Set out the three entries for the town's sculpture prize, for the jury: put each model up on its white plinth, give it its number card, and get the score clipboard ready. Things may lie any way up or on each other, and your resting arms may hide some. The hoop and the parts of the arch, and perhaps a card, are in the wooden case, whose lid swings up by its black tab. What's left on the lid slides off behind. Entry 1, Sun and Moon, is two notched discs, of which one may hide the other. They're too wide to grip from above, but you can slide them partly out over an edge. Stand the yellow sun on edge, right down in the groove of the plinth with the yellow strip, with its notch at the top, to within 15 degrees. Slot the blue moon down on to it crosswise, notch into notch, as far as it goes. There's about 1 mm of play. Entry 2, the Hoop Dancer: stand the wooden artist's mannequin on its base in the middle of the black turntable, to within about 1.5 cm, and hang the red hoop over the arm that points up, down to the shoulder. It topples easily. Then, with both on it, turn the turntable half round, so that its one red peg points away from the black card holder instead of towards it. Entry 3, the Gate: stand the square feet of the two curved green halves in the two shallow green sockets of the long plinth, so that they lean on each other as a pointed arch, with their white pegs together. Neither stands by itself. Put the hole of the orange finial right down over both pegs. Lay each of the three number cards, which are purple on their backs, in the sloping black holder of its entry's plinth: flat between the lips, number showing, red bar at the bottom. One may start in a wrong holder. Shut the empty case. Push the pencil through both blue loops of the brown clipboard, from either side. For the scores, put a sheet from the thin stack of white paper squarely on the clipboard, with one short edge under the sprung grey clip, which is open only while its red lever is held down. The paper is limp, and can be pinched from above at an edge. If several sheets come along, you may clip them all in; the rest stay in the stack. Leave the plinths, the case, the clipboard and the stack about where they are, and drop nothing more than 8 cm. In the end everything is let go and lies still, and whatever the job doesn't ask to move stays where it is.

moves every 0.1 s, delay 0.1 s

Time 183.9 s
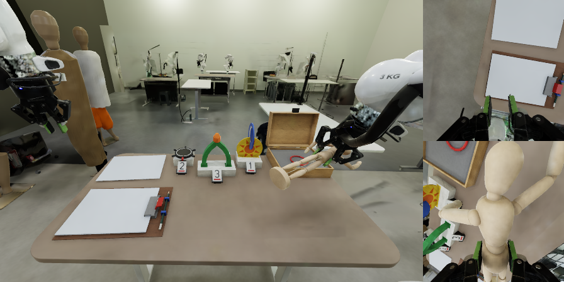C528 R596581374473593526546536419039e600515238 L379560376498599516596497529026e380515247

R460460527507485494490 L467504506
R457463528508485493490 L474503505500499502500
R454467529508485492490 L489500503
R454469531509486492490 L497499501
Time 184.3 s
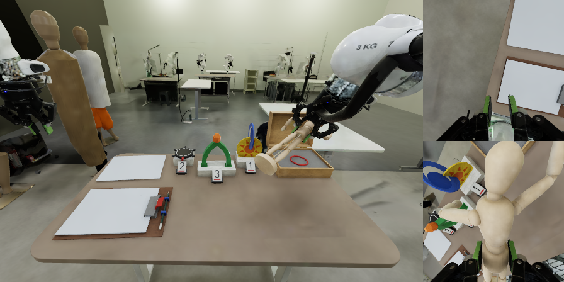C528 R578564385475592530566539436039e602512245 L366562378495599516595500531026e381514249

R453472532510487491490
R452474532510488491490
R451476532511489490490
R451477534511490490490
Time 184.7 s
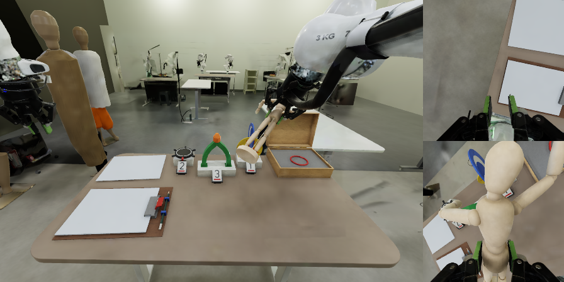C528 R557554398479590539582538457039e600510257 L366562378494598517595500531026e381514249

R450480534512492490490
R449481534513494490490
R449483536514495489490
R449485536514496488490
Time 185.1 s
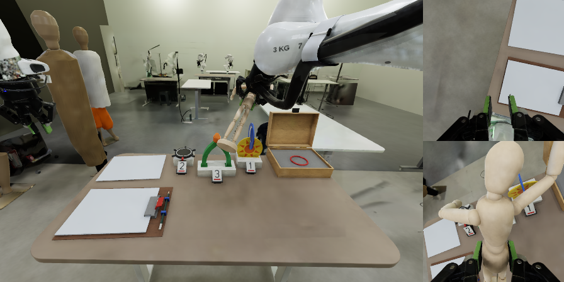C528 R534546411485584552592531475039e597509272 L366562378494598516595500531026e382514249

R449487538515498488490
R449489538516500488490
R447492537516501488490
R447493537517502489490
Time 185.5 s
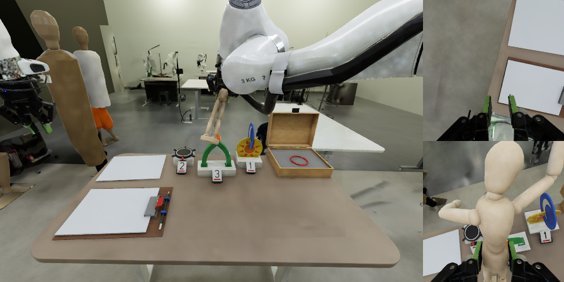C528 R509543427497571570597517486039e592514295 L366562378494599516595500531026e382514249

R448497538518504489490
R449502537519505489490
R449509536519506489490
R451513536519507491490
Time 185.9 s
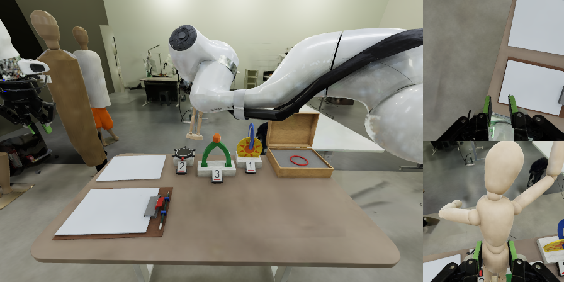C528 R487546441510551585599505485039e577530314 L366562378494599516595500531026e382514249

R460526532517507493490
R465536527516506494490
R477539520512504495490
R484538515510503497490
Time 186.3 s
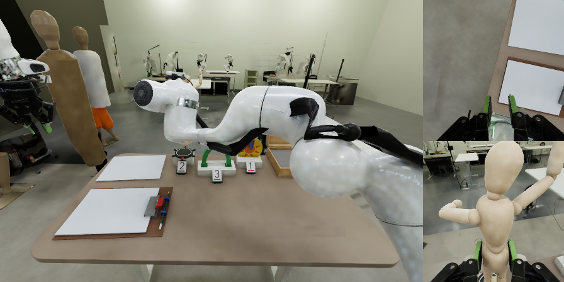C528 R472561450520534592598500478039e558550322 L366562378494599516595500531026e382514249

R491526509506503499490
R494516507505502499490
R497503504503501499490
R501496502
